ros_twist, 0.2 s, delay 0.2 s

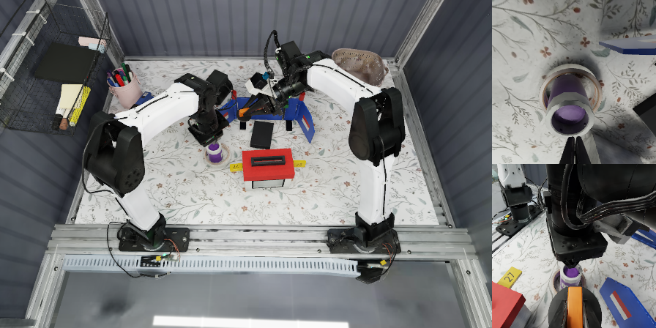R 322 36 197, -31 87 -38, 92 37 10, 11. L 282 138 105, 8 -4 -100, 63 -77 8, 0. Camera -196 23 840, 47 2 -88, 1 -100 -1

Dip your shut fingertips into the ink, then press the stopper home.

right_twist: {linear: {x: 0.000, y: 0.000, z: 0.000}, angular: {x: 0.00, y: 0.00, z: 0.00}}
right_gripper: {position: 0.000}
left_twist: {linear: {x: -0.004, y: -0.001, z: 0.000}, angular: {x: 0.00, y: 0.00, z: 0.00}}
left_gripper: {position: 0.000}
